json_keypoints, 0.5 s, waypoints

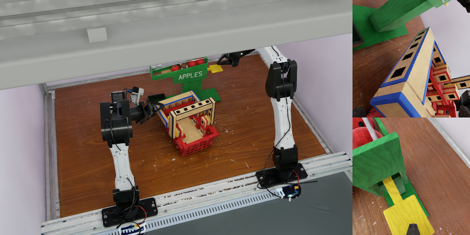R 510 -211 205, 35 62 -71, 87 -50 -1, 0. L 378 113 116, 23 -94 -27, -41 -34 85, 89. Camera -598 311 1164, 65 -19 -74, -27 -96 1
{"right": {"points": [467.8, -284.6, 290.1, 500.8, -205.6, 205.4, 518.2, -215.6, 205.3]}, "left": {"points": [350.8, 225.3, 148.1, 356.0, 94.3, 162.2, 400.8, 131.7, 69.8]}}

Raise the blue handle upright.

{"left": {"points": [346.0, 222.3, 142.5, 350.1, 91.2, 157.3, 395.7, 128.3, 64.2]}}
